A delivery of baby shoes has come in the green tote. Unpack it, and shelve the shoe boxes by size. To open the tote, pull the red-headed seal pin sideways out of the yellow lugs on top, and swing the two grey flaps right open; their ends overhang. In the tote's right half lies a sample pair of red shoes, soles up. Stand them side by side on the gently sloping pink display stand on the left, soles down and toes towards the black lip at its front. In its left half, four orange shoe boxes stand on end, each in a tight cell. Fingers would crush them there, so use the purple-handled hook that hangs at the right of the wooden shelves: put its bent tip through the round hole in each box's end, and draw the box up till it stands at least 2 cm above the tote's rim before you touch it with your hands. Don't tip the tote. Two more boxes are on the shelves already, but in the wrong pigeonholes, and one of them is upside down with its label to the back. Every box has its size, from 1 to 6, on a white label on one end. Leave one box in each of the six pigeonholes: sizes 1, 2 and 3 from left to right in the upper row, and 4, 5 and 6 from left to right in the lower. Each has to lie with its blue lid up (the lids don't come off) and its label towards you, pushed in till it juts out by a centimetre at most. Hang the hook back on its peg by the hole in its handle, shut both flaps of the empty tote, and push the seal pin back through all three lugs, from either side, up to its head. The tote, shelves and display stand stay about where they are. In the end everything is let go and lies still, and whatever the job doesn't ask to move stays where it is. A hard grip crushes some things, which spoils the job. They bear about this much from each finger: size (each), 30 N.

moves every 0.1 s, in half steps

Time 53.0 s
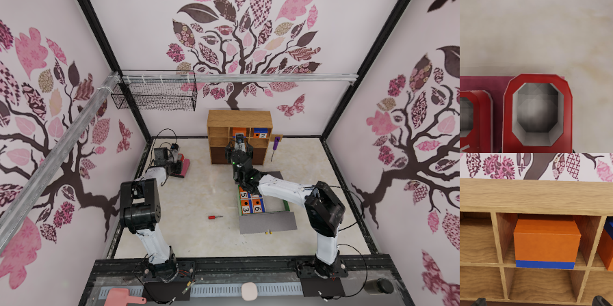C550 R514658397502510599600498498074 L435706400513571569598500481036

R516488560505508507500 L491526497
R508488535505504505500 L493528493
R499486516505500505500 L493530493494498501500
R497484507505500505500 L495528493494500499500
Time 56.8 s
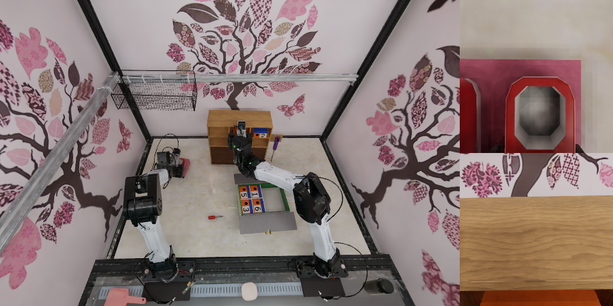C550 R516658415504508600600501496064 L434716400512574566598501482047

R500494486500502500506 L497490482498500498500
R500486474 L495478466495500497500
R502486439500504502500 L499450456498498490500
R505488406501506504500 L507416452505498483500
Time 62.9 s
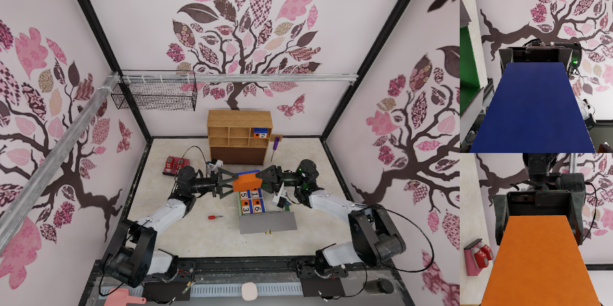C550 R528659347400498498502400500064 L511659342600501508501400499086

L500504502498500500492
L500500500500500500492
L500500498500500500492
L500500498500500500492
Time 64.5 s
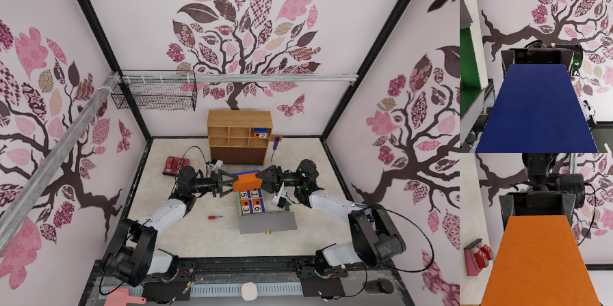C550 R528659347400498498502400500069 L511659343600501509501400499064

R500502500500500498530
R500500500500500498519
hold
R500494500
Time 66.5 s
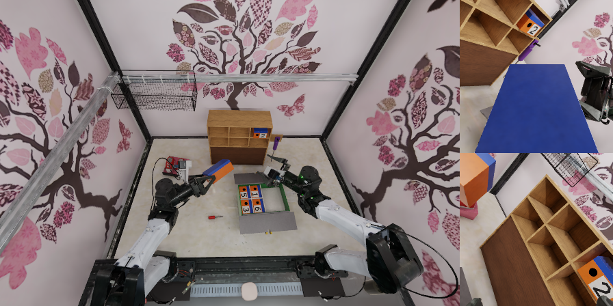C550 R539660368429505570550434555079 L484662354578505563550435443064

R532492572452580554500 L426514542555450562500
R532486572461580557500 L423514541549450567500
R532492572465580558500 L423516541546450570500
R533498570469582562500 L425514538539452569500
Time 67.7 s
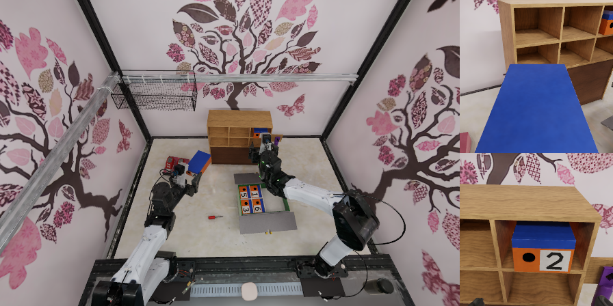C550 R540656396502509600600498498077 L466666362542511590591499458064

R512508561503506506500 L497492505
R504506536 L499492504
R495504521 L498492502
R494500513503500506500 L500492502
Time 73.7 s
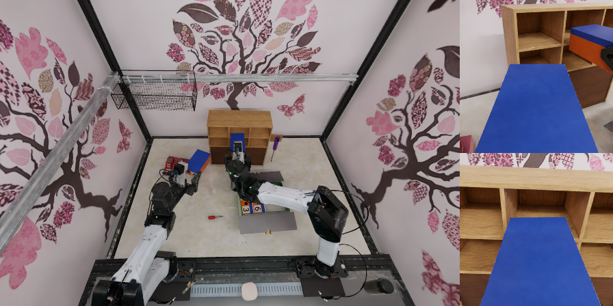C550 R513661386504511599600495496064 L465665363541509591591500459064

R496472499508500511500
R496474499508500511500
R496474499508500511500
R498474498508500511500
R498478500506500509500
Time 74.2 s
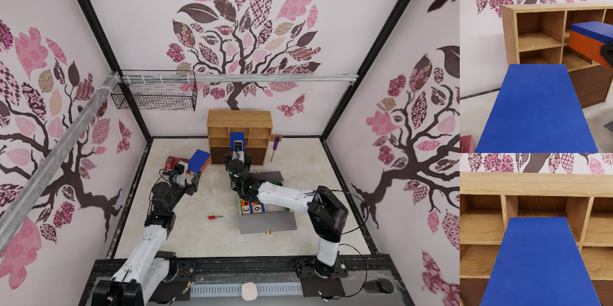C550 R513659386504510599600498496064 L465665363541509591591500459064

R500484500503500508500
R502488500
R502494498
R502496498
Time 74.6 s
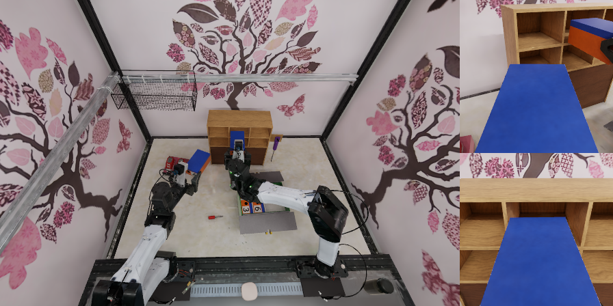C550 R512658386504509600600500496064 L465665363541509591591500459064

R502496498
R502496498
R502496498
R502496500
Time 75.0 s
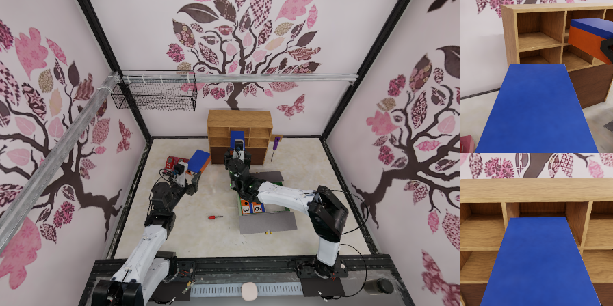C550 R512658386504509600600500496064 L465665363541509591591500459064

R502496500
R502496498
R502496498
R502496498
R502496500
R511496504500502498500
R520496511500504498500
R522496513500506500500
R527498518500508500500
R522500513500506498500
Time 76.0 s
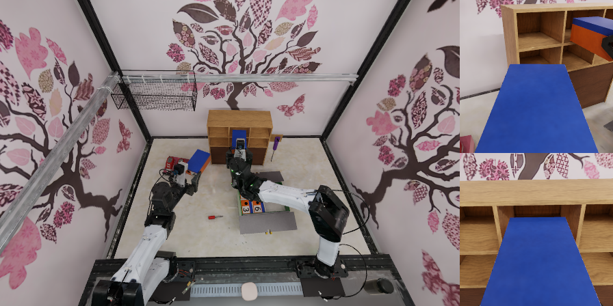C550 R515658388506509599600501494064 L465665363541509591591500459064

R513500508
R504502524498498498500
R496504541496494499500
R496502576494492499500
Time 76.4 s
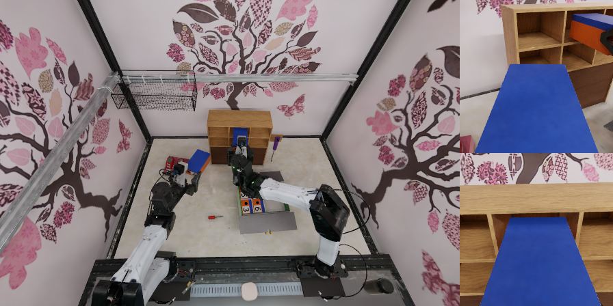C550 R516655391505509600600502495064 L465665363541509591591500459064

R491510599491490497500
R488528605489490496500
R488530601491492495500
R489530581493494497500
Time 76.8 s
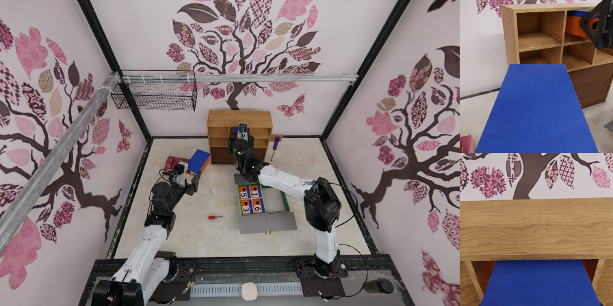C550 R516653406503511599600502497064 L465665363541509591591500459064

R488530567495496497500
R494532550
R496534541500500498500
R499534531
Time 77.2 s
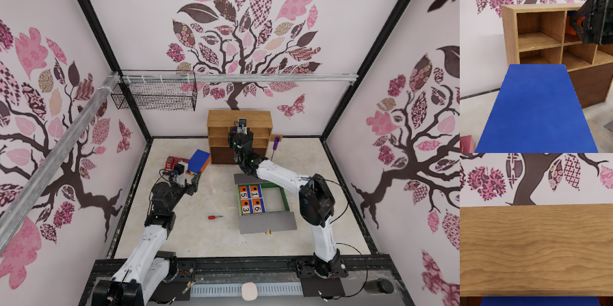C550 R516653412502512599600502498064 L465665363541509591591500459064

R496532523
R493532517
R492528515
R492528515
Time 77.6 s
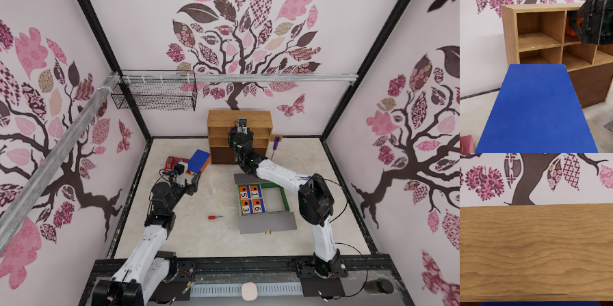C550 R516654413502511599600503497064 L465665363541509591591500459064

R494530515
R496528513
R499520508
R501508504
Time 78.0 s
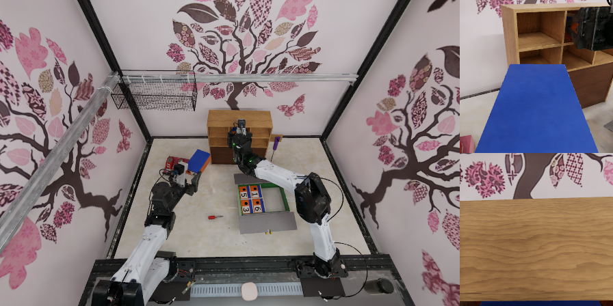C550 R515657415502511599600503498064 L465665363541509591591500459064

R500508502
R500508500
R500506500
R500508500
R500506500
R500506500
R500506500
R500506500
R500506500
R500506500
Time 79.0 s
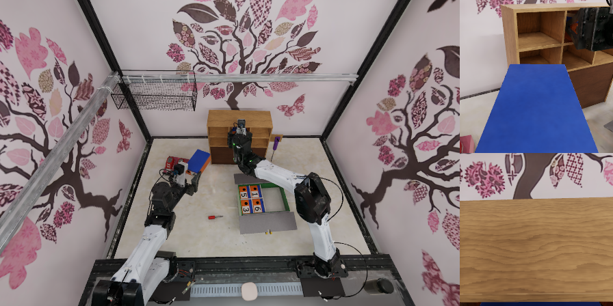C550 R515657415502511599600502498064 L465665363541509591591500459064

R500506500498500498514
R502506500498500498508
R502504500
hold
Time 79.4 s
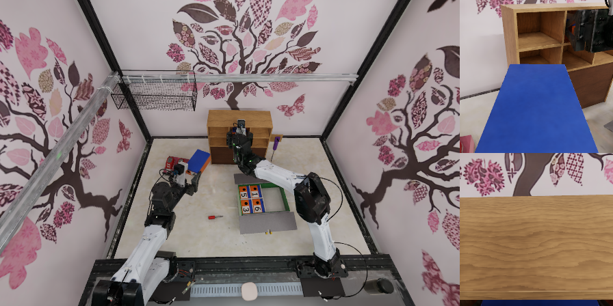C550 R515657415502511599600502497072 L465665363541509591591500459064

hold
hold
hold
R499494482500502502500 L500498514502484498500
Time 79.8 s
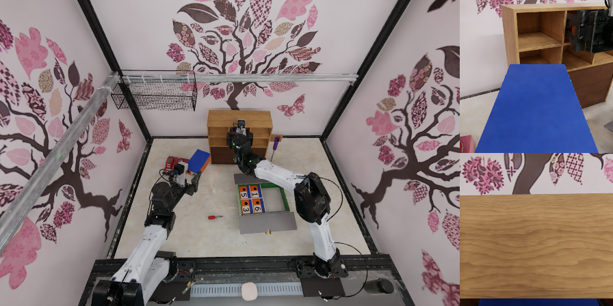C550 R516658415502512599600501497072 L465665363541509591591500459064

R499492468 L502496528503468495500
R499488443503504504500 L531504542503456493500
R502484425503504504500 L551502551507448493500
R502462400506500509500 L561500555511444492500
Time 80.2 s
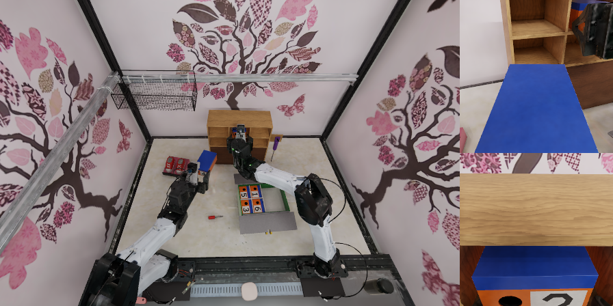C550 R516662411504514599600499496072 L474670367531514594595499468064

R508456387506496509500 L558496556513440492500
R547470413504496510495 L556492556517442489500
R583486446504496510495 L559490553517448489500
R612508478501498508492 L540488558515464492500
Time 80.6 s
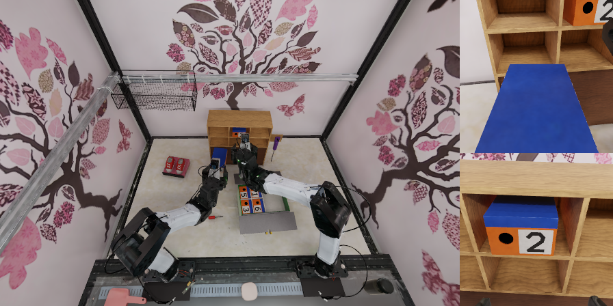C550 R522663397501518598600497500067 L492676377511514598599502489064

R627526494497498507492 L522488561511478494500
R625530498497496507492 L497484555509484494500
R616528494497492509492 L488486549507488495500
R612522492500490510492 L488492528506492497500
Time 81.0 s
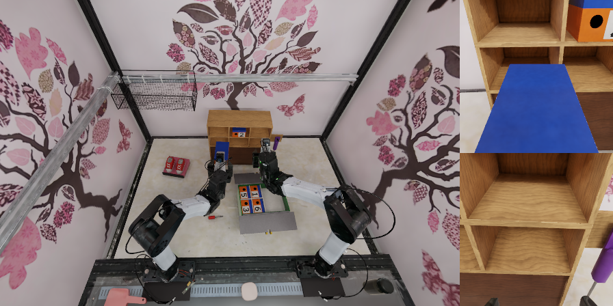C550 R546674397504526597600496497055 L494675386504511599600501496064

R610520492500490510492 L492496513504496497500
R591514502501492508492 L496498503
R570508509503492508492
R535502529507492505494
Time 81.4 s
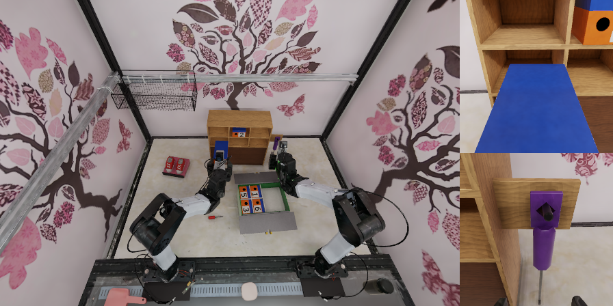C550 R564680399504530595600498496045 L493675386503510599600501497064

R513500542509494505500
R499504547507496503500
R495504545506498501500
R495486529508498501500 L498504500
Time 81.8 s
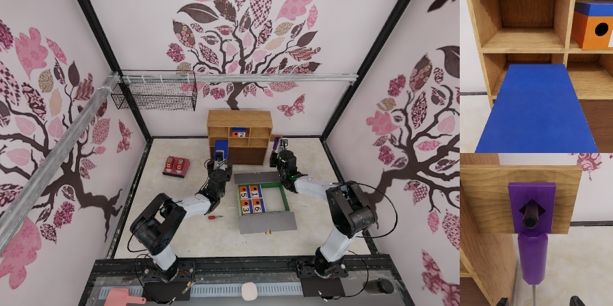C550 R565685405503532595600499497043 L493674387503509600600500497064

R497476517511498502500 L498504500
R495474509511498502500 L498504500
R497476505509498503500 L498504500
R497478505509498503500
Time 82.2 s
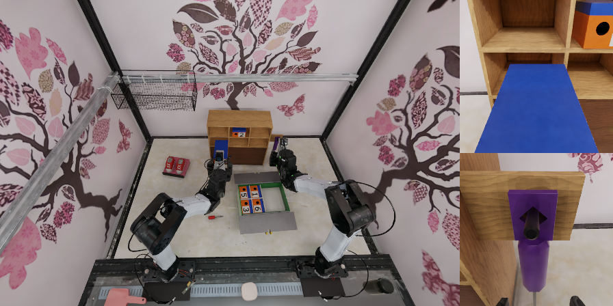C550 R565684406503531595600499497043 L493674387503509600600500497064

R497478505508498501500
R497480505508500501500
R498484502506500501500
R498488502
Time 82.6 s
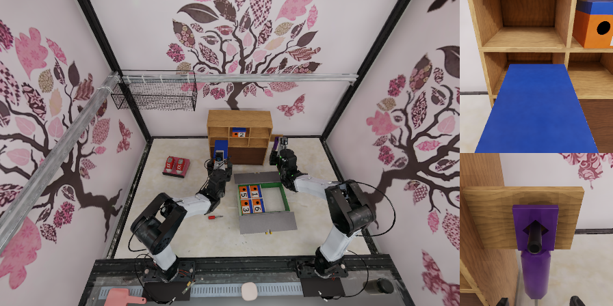C550 R565682407502528596600500498043 L493674387503509600600500497064

R500494500
hold
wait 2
L489502506500496500500
L478502512500494500500
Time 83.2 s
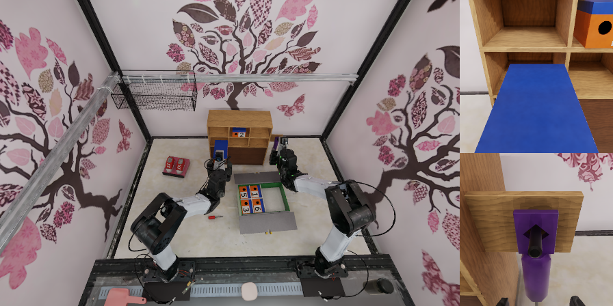C550 R565682407502527596600500498043 L492675387502509600600500498064

L470500515500492500500
L468498515500492500500
L481496509
L493496505
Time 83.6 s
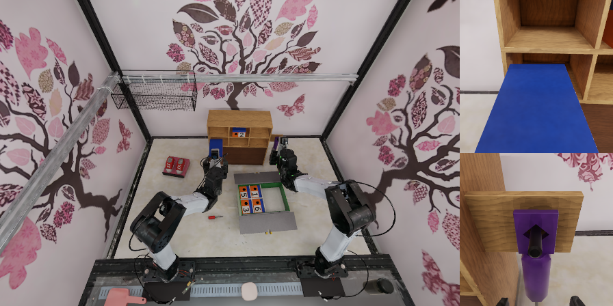C550 R565682407502527596600500498043 L487675389497510600600500503064

L509498521498504502500
L518500540498508502500
R498502511500498500500 L522498571498512502500
R495504521500496500500 L525496591496514503500
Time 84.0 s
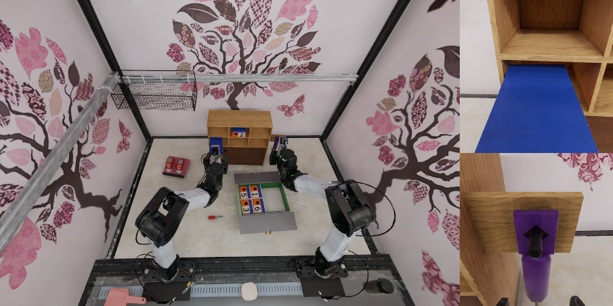C550 R565681407502527596600500498043 L487675397497509600600499503064

R495508533 L523496594496514503500
R497522543498496500500 L524496587496514503500
R500534540494496501500 L523502567496512503500
R502536536494496501500 L521506555497510505500
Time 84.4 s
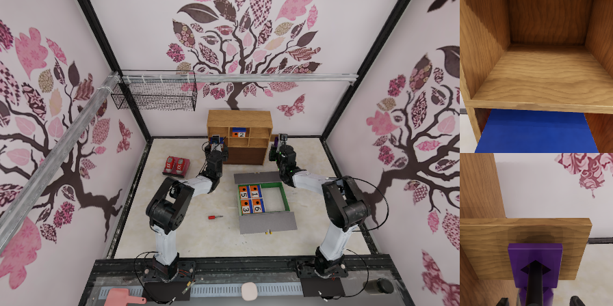C550 R565681413502526597600501498043 L488674411499508600600498501064

R500528524 L517510540497508505500
R496522515 L513510532499506504500
R495522507 L511506518498506502500
R495520507 L512500510498506502500
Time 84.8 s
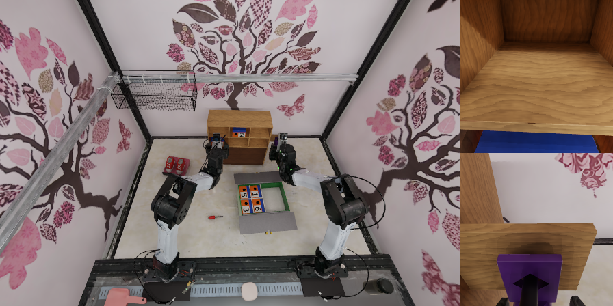C550 R565682414502526597600501498043 L488676415499509600600499501064

R497520507 L511496504498506502500
R497520507 L511496504498506502500
R499518504 L511496504
R498512502 L511496504
